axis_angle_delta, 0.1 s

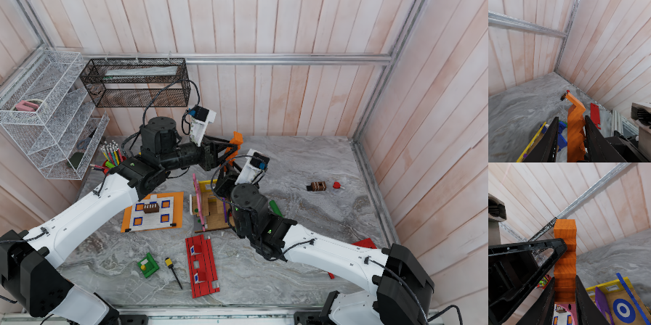R 321 -28 326, 97 25 -4, 18 -77 -62, 25. L 359 -28 359, 44 -87 -22, -79 -49 37, 37. Camera -124 -62 877, 64 -1 -77, -1 -100 0

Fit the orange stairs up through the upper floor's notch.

right position: -0.9 -0.7 -0.6; rotation: -0.66 0.16 -0.73 1.3; gripper: 1.4
left position: -1.0 1.5 1.5; rotation: -0.54 -0.83 -0.16 1.5; gripper: 3.7
